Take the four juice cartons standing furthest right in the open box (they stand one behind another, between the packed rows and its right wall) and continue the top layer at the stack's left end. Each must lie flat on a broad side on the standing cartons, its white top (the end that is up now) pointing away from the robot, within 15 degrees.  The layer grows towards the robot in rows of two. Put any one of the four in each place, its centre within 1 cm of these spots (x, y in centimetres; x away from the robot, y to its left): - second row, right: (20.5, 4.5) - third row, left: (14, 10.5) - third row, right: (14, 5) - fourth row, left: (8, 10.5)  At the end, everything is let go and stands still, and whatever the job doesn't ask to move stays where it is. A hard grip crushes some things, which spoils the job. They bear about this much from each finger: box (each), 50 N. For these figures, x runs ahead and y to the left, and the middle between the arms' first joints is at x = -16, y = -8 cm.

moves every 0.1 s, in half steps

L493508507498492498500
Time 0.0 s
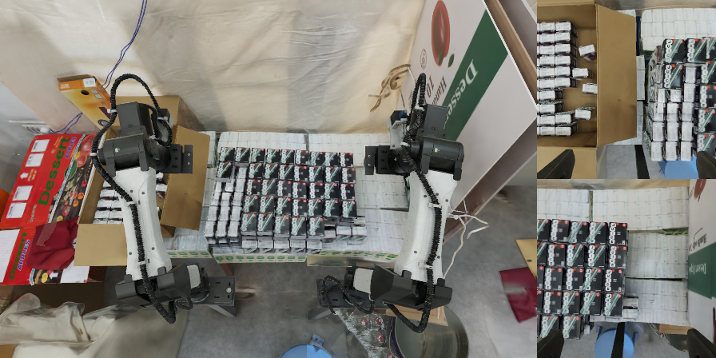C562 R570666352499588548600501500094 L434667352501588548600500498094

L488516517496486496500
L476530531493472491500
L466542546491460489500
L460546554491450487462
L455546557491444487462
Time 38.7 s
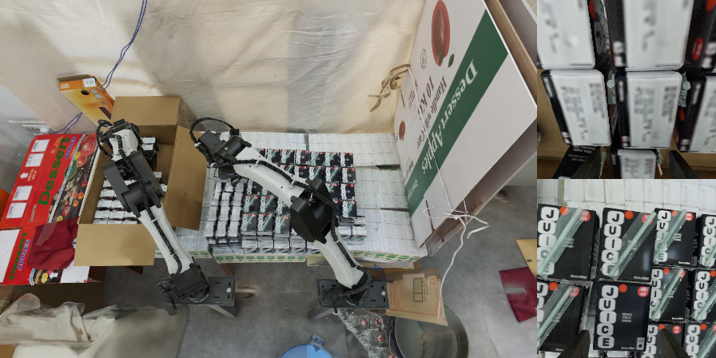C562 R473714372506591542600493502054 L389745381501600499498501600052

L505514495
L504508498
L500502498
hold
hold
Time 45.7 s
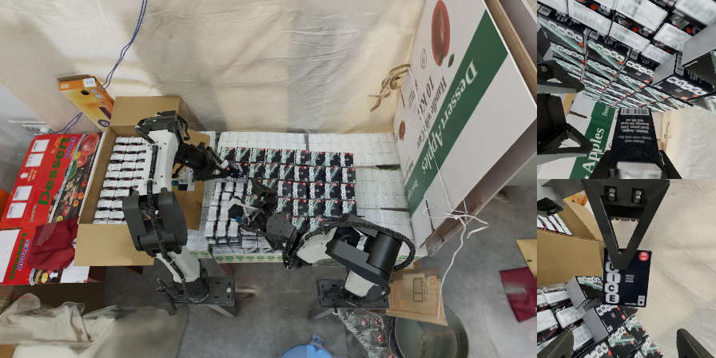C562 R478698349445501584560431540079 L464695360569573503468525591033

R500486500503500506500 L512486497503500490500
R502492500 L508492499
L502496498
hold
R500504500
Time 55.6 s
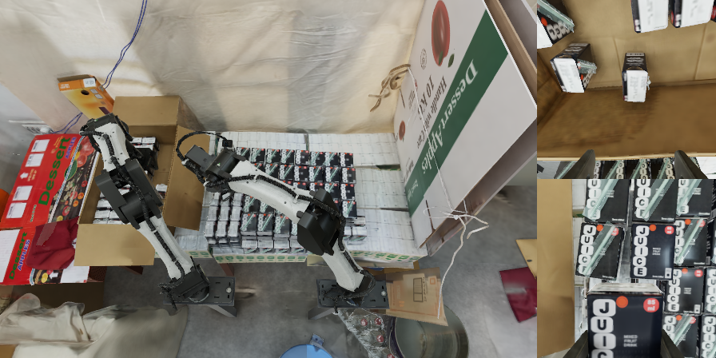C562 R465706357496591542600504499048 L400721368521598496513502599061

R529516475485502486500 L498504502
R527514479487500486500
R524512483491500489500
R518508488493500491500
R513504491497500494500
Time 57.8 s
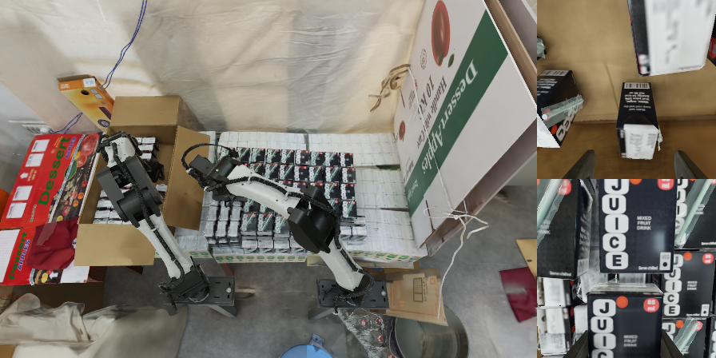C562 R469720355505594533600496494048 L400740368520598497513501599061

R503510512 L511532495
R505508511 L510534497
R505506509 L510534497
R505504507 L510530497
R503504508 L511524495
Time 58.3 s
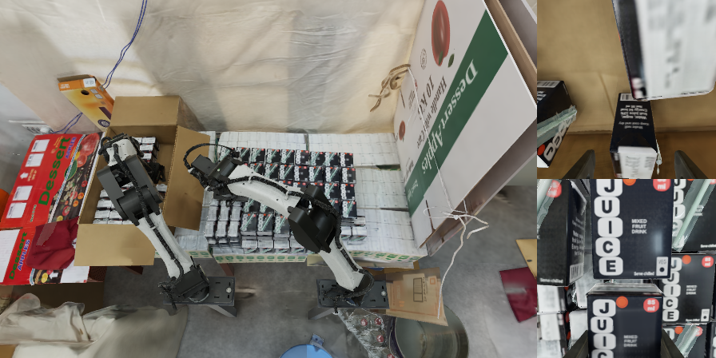C562 R470721355505594533600497494048 L400744369520598497513500599061

R503506510 L511518493
R503506508 L513514491
R503504508 L513514491
R503504510 L513514491
R503504510 L511510491
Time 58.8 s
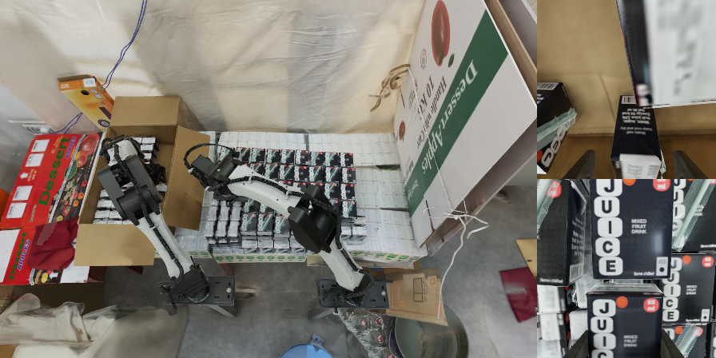C562 R470721355505594533600497494048 L400745368520598496513501599061

R503504508 L507506495
R503504508 L504504498
R503504508
R503504508
R503504508
R503504508
R503504508
R503504508
R503504508
R503504508
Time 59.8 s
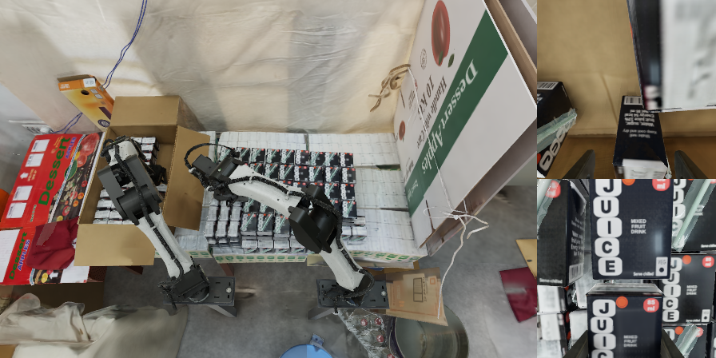C562 R470721355505594533600497493048 L400746367520598496513502599061

R503504508502500502514 L500498500500500500495
R503504508502498502506 L500498500500500500495
R501502508 L500500500500500500494
R496494504 L500498500500500500494
R494490499 L500500500500500500494
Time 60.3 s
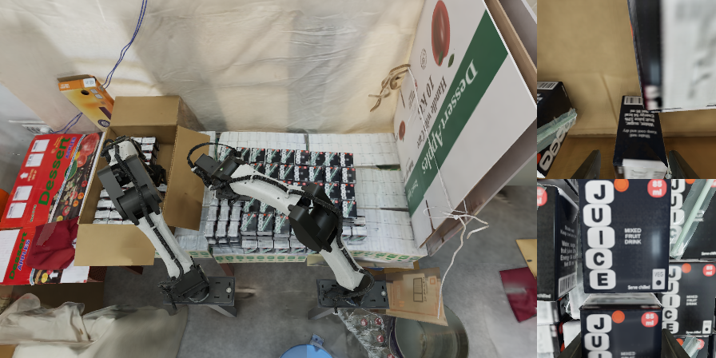C562 R471722357504594533600498493054 L400746367520598496513502599051

R496492498 L500500500500500500494
R498492498 L500500500500500500494
R498492498 L500498500500500500494
R498492496 L500498500500500500494
R498492496 L500500500500500500494
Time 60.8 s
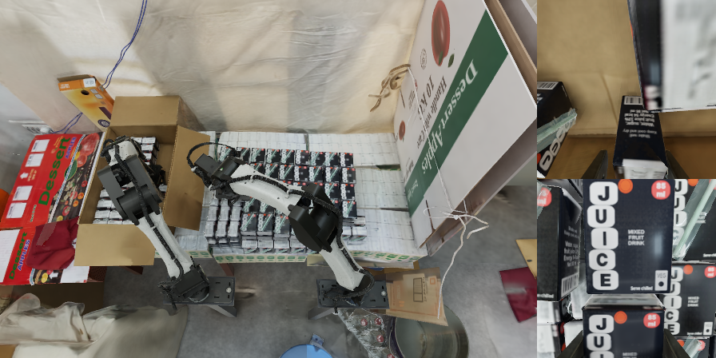C562 R471722357504594534600498494054 L400746367520598496513502599040

R498494498 L500500500500500500494
R500494498 L500500500500500500494
R500494500 L500498498500500500494
R500494500 L500498498500500500494
R500496500 L500500498498500500494
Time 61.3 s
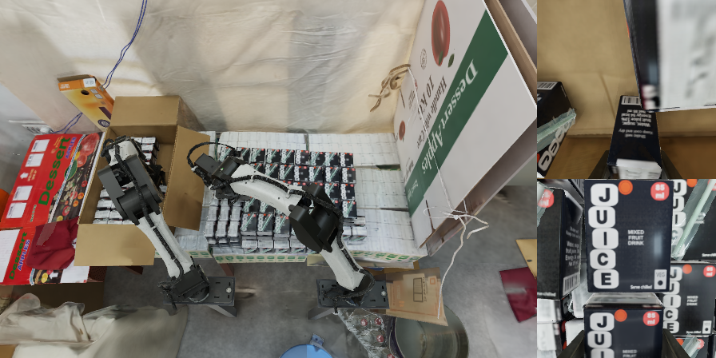C562 R471722357504594534600498494054 L401746368520598496513502599034

L500500498498500500495
L500498498500500500495
R500492500 L500480500502500500507
R500486500502500498500 L500462498
R500476500504498498500 L498434498506498503500
R500466502506498499500 L498404498510498503500
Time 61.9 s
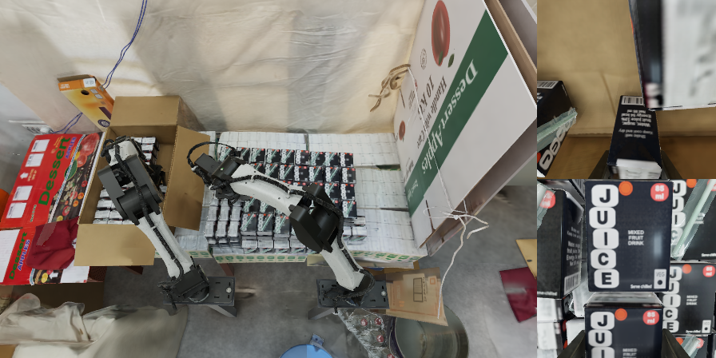C562 R471721357503594534600499494054 L401746367521598495513502599034

R500464504508498499500 L498394500509498505500
R502448504512494497500 L493366507515500508500
R502436502517490494500 L491352511519498510500
R504422500523486491500 L493342507519498508500
R504412498531482490500 L496336500519498508500
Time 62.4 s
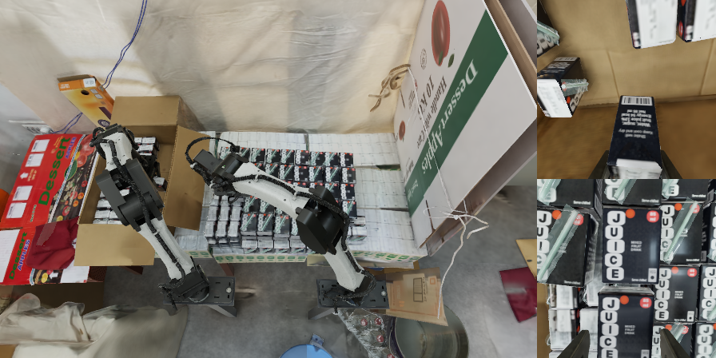C562 R470713357501592540600500498054 L400728368517598500513497599034

R508412497538476486500 L505338495518496504500
R512418497542474485500 L513342489518496502500
R516438500544474481505 L532356486517492494500
R511454505544474483505 L550368484519490488500
R501468510540480487500 L552390484518490486500
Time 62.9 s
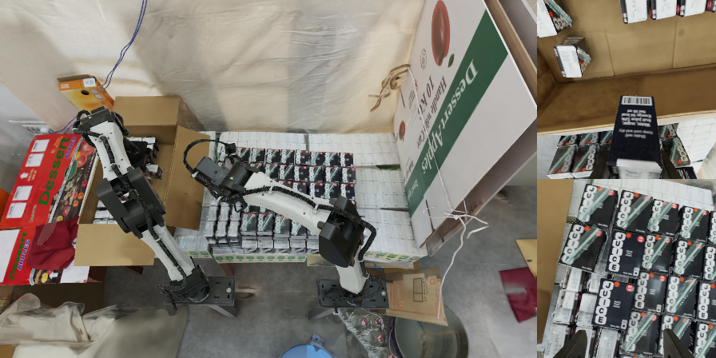C562 R474700354499582557599492514058 L403708368518598508510491599034

R497460512544478489500 L568402486518488480500
R492448513547478491500 L580410489521486476500
R493452511541482493500 L571422494520490480500
R489454511545480495505 L584428490519490474500
R491466511547478493505 L590436486516488470500
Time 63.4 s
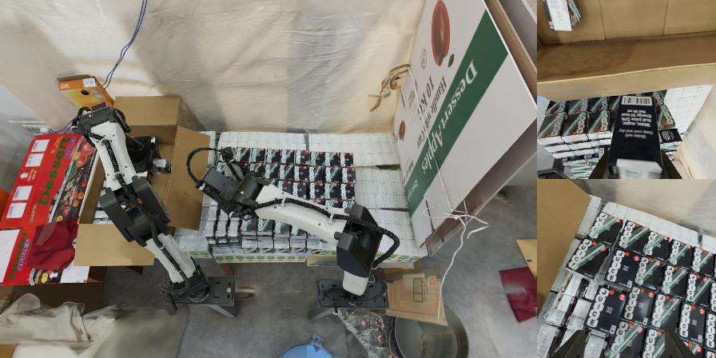C562 R475695353493570571595483526062 L414698366528595516501484599034

R491480509539482492500 L574448488513490473500
R485474510543480495500 L582444489514488469500
R482468512549478498500 L588440490514486465500
R487472509540484499500 L574446490513490471500
R483466508544482501506 L580442491512488469500
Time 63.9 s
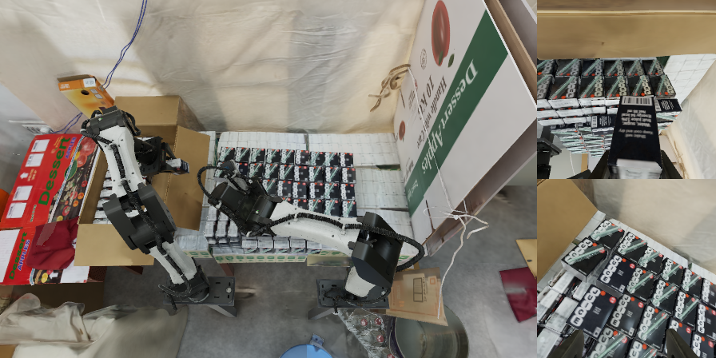C562 R477696352486557581589471536064 L426695365542589519491483598034

R479464510548478504506 L588442490508486465500
R485472506540484503500 L574448490508490469500
R483468506544482503500 L580450491504488466500
R479460506548478504500 L586452490498486462500
R486468498552474502505 L596460485491484457500
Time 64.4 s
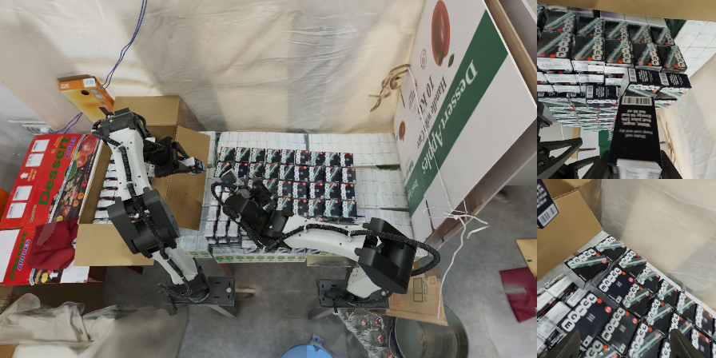C562 R479698351476541588581458542069 L439693363555581518482490598034

R484466498556472503505 L604460486487484454500
R480462498558470505506 L598466489485482456500
R478460495558468507500 L589470492487482458500
R476452497545474511500 L563468497496484469500
R476456499541476513500 L554468502499486474500
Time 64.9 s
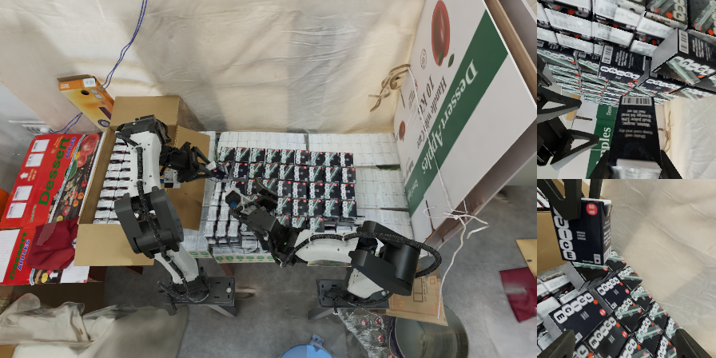C562 R479699349461520590570443543076 L454695360570571510474512596034

R478470499539476511500 L550468506501486476500
R486490498536478506500 L550472504499488476500
R486498500526484505500 L542470503503492478500
R484486500521486507500 L534468504504492480500
R486480500519488510500 L532468504506492483500
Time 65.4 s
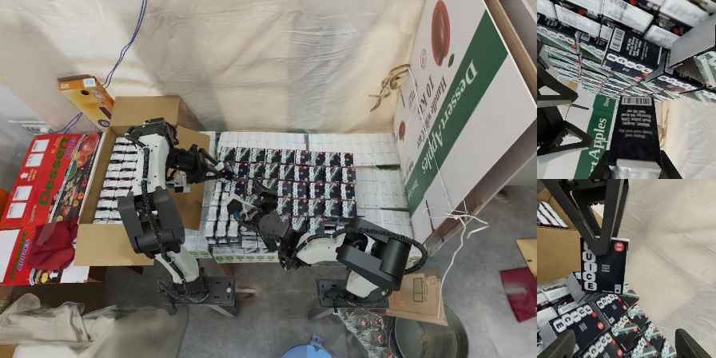C562 R478698349452507588566437541076 L460696360574566509470522593034

R490492501517490508500 L532470504506494483500
R492504501513490506500 L532468502506494483500
R492504501512490503500 L530466503506494483500
R492500499511490505500 L530466501506494483500
R492500499511492505500 L530466501506496483500
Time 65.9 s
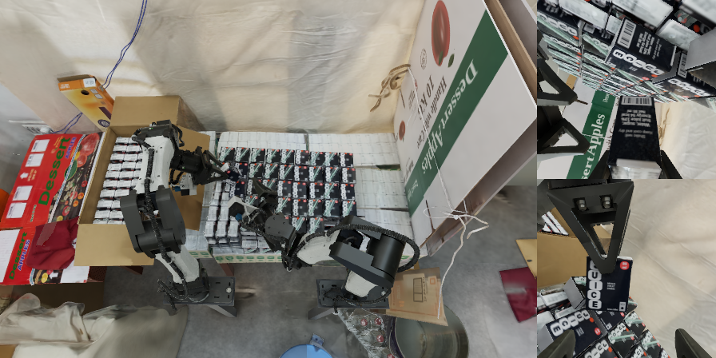C562 R478698348448501586564434540076 L464698360577563507469528591034

R492504499509494505500 L524464503510496485500
R494502501505496505500 L518462504512498487500
R494500503505496505500 L514462504514498487500
R494500503504496504500 L514462502513498489500
R496500504504496504500 L512462501513498489500
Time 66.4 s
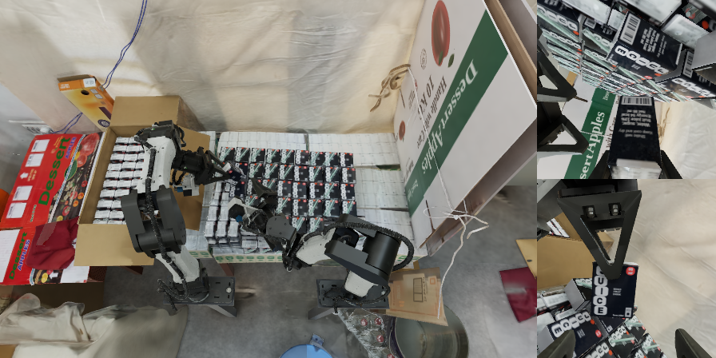C562 R478698348447500585563433539076 L465698360578562507469529590034

R496500502 L512464501513498489500
L512466501511498491500
L508478501507500493500
L506490501
hold
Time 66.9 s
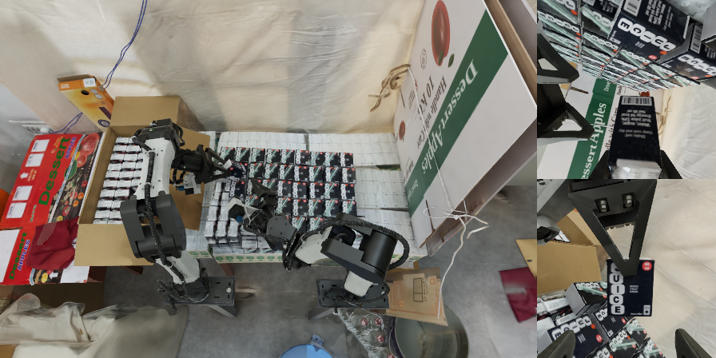C562 R477698348446497584564434539076 L467693360581558511469526591034

hold
R500504500
R500504500
R500504500
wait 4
R496494516
R490486531
R483482542
R473480541
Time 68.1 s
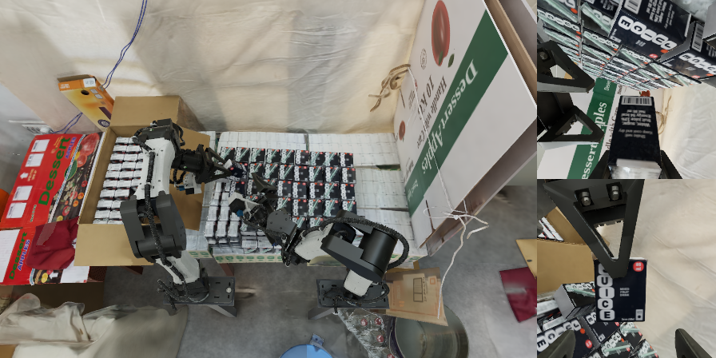C562 R478696353448497585565435538076 L467693360581558511469526592034

R470486535498498500500
R475496521
R476500517
R478500518
R476496519
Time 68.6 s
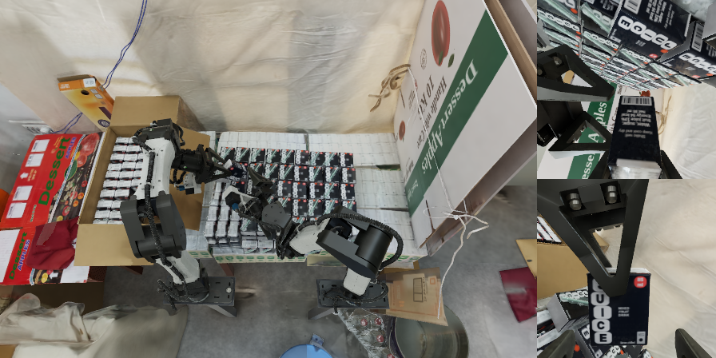C562 R475696357447497585565434538076 L467693360581558511469526592034

R478494520
R476494517
R476496517
R478498514
R485496510
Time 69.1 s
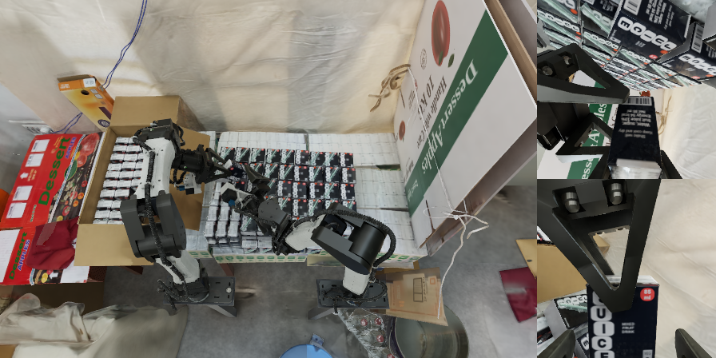C562 R472697359447498585565434538076 L467693360581558511469526592034

R487494507500498502495
R489492505500498502495
R489492507500498502494
R489490507500498502494
R491492505500498502494
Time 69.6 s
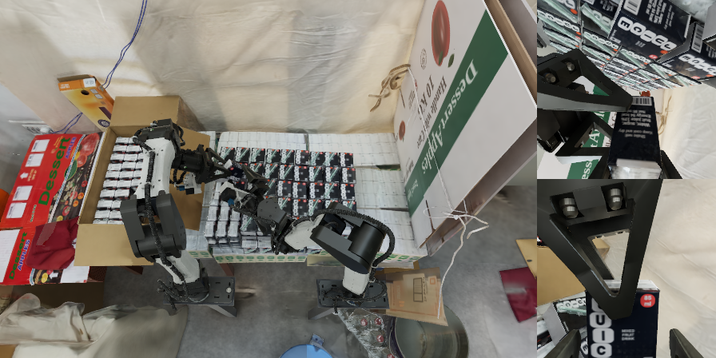C562 R472696360447497585565434538067 L467693360581558511469526592034

R494498503498498500494
R496504500498498500494
R498502500498500500494
R500500500498500502494
R500500500500500502494
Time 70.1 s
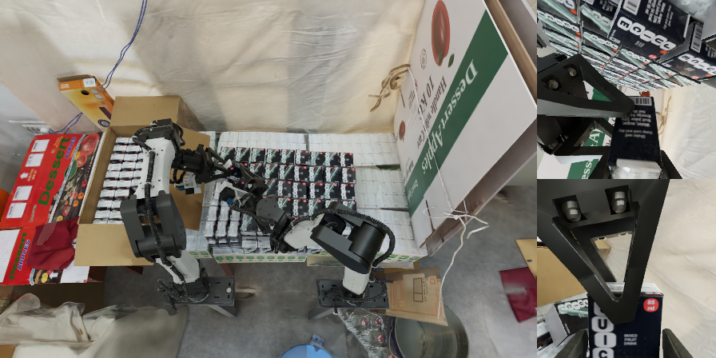C562 R471696360446498584564434539055 L467693360581558511469526592034

R500498500500500502494
R500498500500500502494
R500496500500500502494
R500496500500500502494
R500496500500500500494
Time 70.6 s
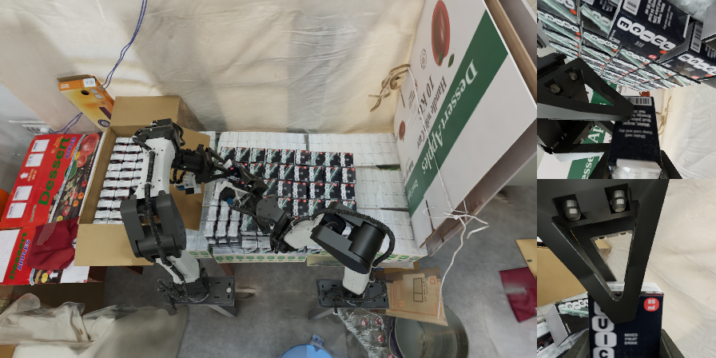C562 R471696360446498584564434540048 L467693360581558511469526592034

R500498500500500500495
R500498500500500500495
R500496500500500500507
hold
hold
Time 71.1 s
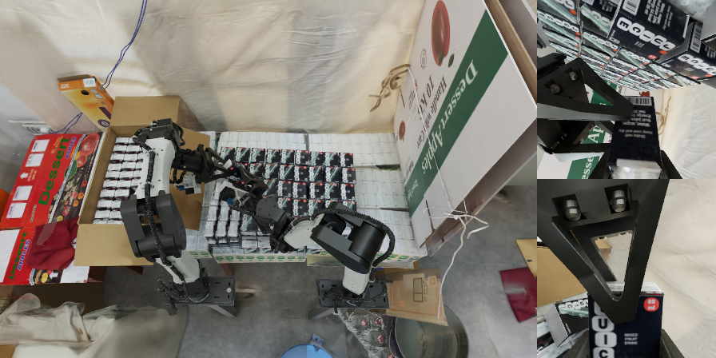C562 R471696360446498584564434540048 L467693360581558511469526592034

hold
L500500500500500500516
L500500500500500500516
R502494500 L500500500500500500510
R502488500
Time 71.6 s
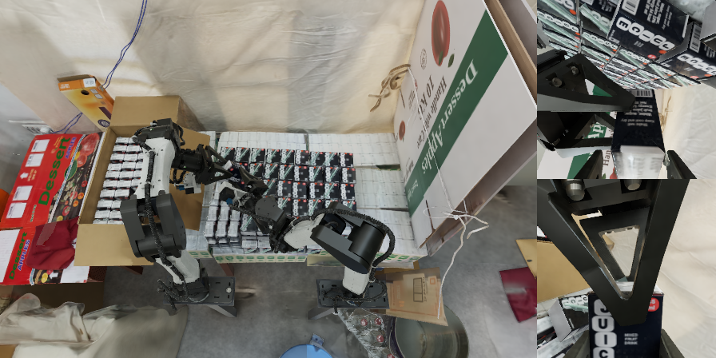C562 R471698360446501584563434541048 L467693360581558511469526592049

R502484500503500506500
R502484500503500506500
R502486498504500504500 L488488499504500500500
R502486498504500504500 L476476497506500501500
R498488498497504506500 L450468496517502510500
R496490498491508507500 L424468493524504517500
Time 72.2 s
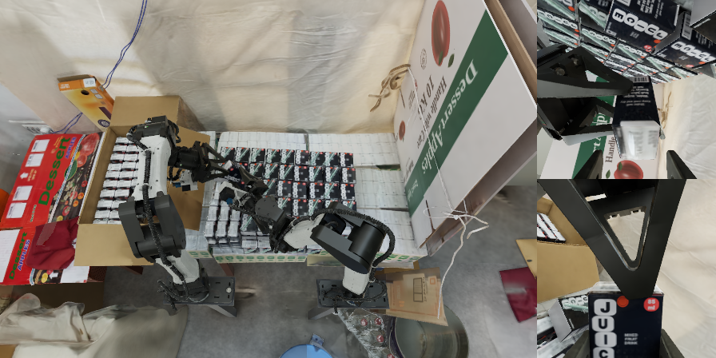C562 R471698360446501584564435541048 L463689361580559514470519593049

R496490498491510507500 L433480490520504516500
R496498500479518506500 L431504484519510528500
R491508493467524506500 L430526478518514536500
R487516490457530505500 L414536478517516546500
R491524489453534505500 L404538481516516550500
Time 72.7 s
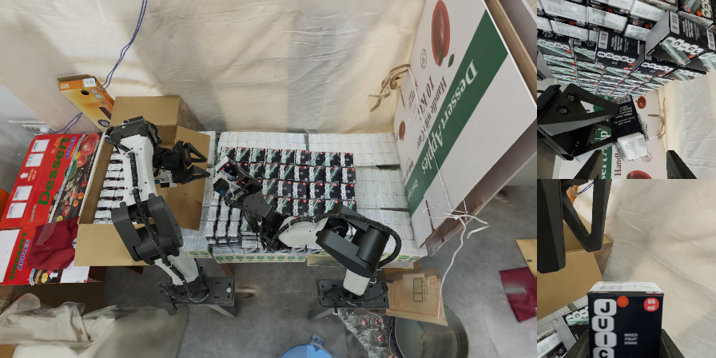C562 R467694360453507588573447543048 L450689359570569518473502596049

R499538492450538500500 L402536480512516552513
R505548491446538498500 L402538480508516551513
R509552489446538496500 L400540478502516549506
R512552485446538494500 L400542478498516548500
R512558481447538492500 L398544480495516546500
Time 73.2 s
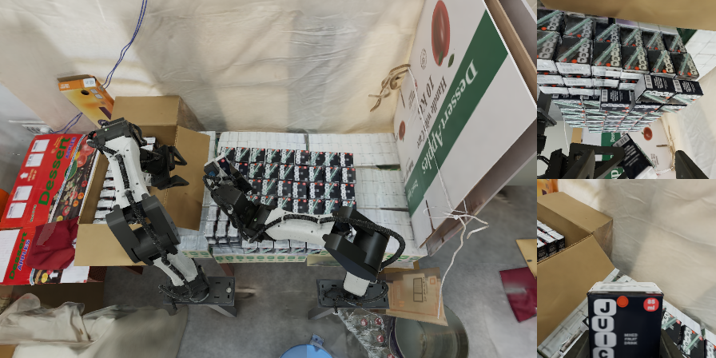C562 R462693361467529590585468542048 L434695357551584517482491598062

R512568479445538490500 L398542480491516545500
R513582477443538485500 L396542480489516543500
R517596474442536481500 L394540478487518541500
R519594472442536479500 L394542476483518538500
R520590468442534481500 L394544474482518536500
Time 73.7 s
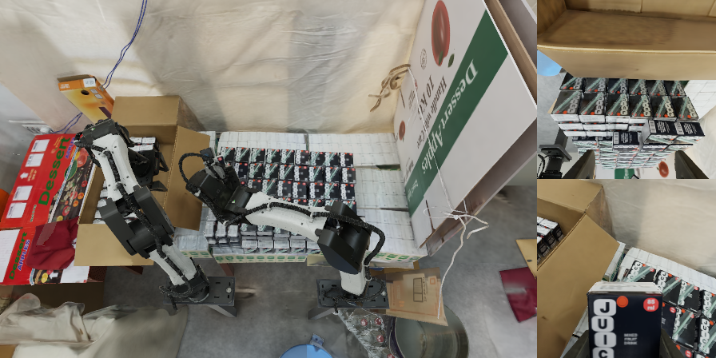C562 R458695361480553582594487531048 L418701355534594508493494600062

R518584466444532481500 L399550472482520536500
R522584464442530481500 L401556470482520536500
R526582465442530481500 L401562472489520539500
R528580465446528480500 L404564481495520540500
R536574468454522477500 L417560484498516536500
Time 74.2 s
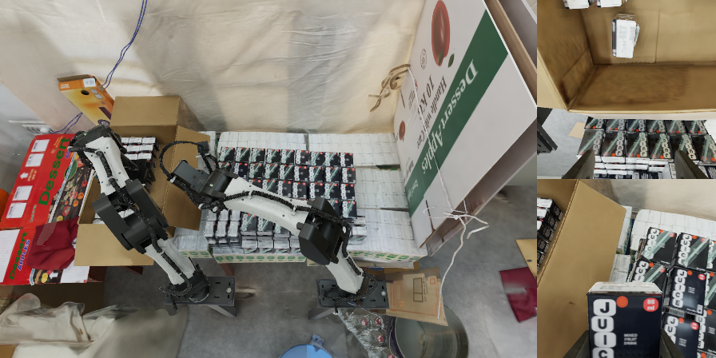C562 R452698358485574566598502519048 L405710350520598498505501600062

R541572473461520475500 L429556488500514532500
R543566477465518474500 L436552493502512530500
R537562480471514474500 L441548491503508529500
R537558480473512475500 L444538494503506527500
R539558480477510473500 L448528496503504525500
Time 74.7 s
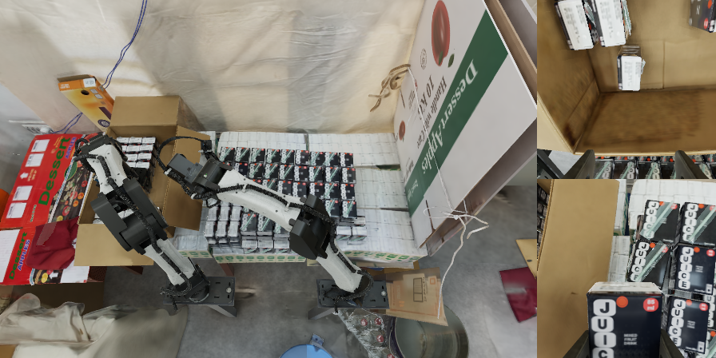C562 R452701357488583555599507510048 L399718349511599497512502599062

R536554482479508473500 L452522494503504525500
R536554484481506472500 L457522493503502523500
R532556484473510475500 L463518492502502518500
R530560481467516476500 L464510494502500516500
R531562479463516476500 L468504494502498516500
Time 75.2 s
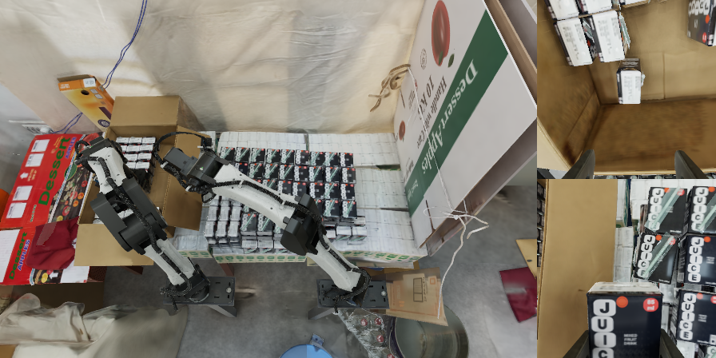C562 R450701358488587548599512504048 L397721349507600497514502599062

R541564477469512472500 L470504495502498514500
R550562472476506467500 L471504493502498514500
R552558470482504466500 L473504493502498514500
R545550477485502470500 L477502493501498512500
R540548483489500471500 L484496496503498510500
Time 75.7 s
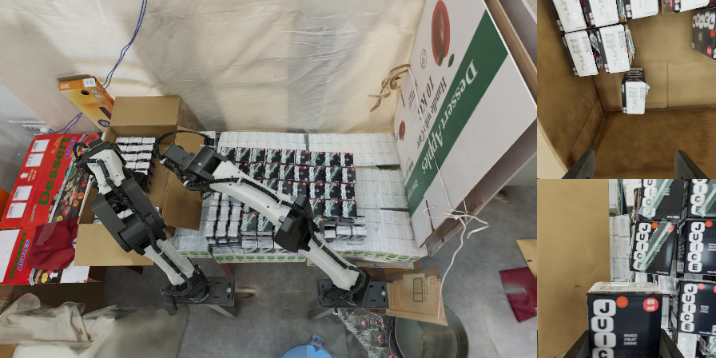C562 R451703356490591541599511499048 L394723348503600497514503599062

R538548482489500471500 L490492501503500506500
R536544484491500473500 L496492500
R532532488493500477500
R525512491498500486500
R517500496499500492500
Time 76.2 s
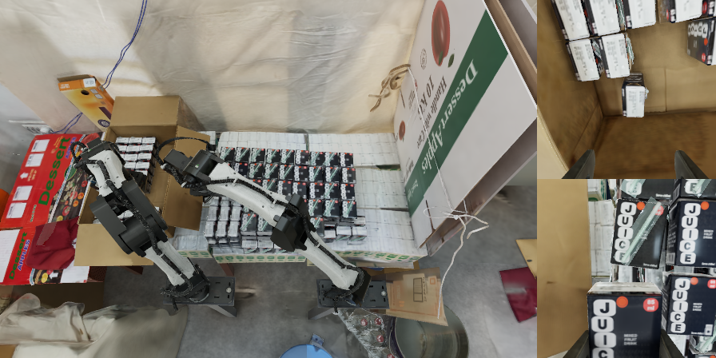C562 R454710355500593536600501498048 L393722348501600498514502599062

R510494499
R508494501
R504494502
R500494502
R498494502
